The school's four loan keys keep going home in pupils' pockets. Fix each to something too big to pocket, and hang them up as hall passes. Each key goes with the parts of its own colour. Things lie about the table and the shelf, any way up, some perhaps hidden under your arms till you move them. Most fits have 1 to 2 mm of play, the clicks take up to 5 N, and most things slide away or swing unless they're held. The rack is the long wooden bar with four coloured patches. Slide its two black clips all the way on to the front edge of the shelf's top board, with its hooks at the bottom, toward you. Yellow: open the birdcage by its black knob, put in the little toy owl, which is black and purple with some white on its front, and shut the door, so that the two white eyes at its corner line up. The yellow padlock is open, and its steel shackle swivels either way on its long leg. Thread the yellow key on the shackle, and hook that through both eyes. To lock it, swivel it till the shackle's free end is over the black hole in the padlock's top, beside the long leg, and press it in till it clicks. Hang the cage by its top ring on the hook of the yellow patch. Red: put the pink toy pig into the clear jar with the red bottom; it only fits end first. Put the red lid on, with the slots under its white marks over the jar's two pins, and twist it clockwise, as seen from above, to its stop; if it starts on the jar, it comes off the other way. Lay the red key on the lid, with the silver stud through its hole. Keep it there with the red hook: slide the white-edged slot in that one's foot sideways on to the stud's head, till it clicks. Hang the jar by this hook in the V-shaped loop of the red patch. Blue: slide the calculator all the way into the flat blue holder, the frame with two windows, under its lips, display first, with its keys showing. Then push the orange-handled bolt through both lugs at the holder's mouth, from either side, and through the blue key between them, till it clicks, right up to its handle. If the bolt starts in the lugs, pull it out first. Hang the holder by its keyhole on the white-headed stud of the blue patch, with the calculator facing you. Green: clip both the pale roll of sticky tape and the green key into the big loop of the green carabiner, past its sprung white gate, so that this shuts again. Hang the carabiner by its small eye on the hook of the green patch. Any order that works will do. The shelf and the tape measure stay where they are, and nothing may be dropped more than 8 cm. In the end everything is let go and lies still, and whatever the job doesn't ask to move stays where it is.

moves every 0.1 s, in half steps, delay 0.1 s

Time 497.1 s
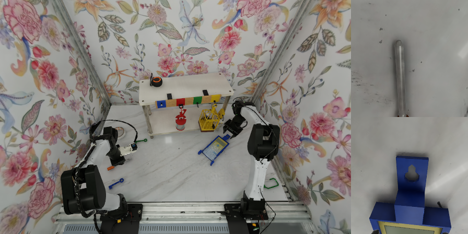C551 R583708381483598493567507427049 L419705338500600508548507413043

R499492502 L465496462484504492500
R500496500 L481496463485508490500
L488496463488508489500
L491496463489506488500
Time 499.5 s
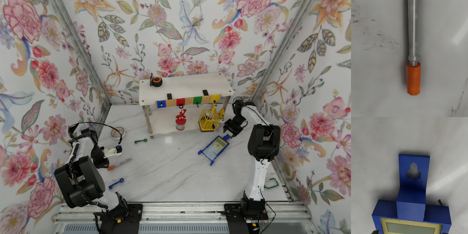C551 R583707381483598495568508427049 L401703332501600500548499412044

L499504497
hold
hold
hold
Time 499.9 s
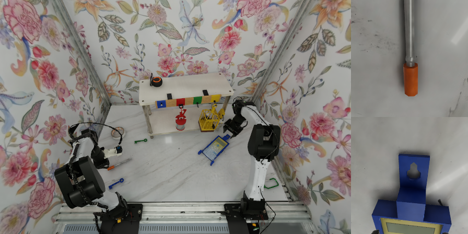C551 R583707381483598495568508427049 L401704332501600499548498412044

R498518503 L496524507502500504500
R496532507503500499500 L493544510
R494542508 L492554512504500505500
R494532508 L489540517504500505500
R493526510 L490538515
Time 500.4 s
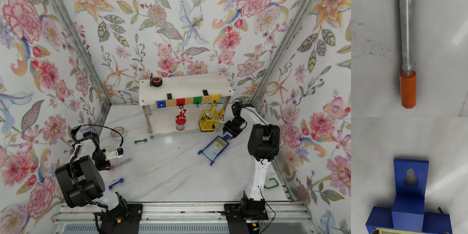C551 R583710381483598495568508427049 L401709331501600499548499412044

R494528508 L492534512
R494530501 L495536504499500502500
R494526501 L496534502
R494524501 L496530502
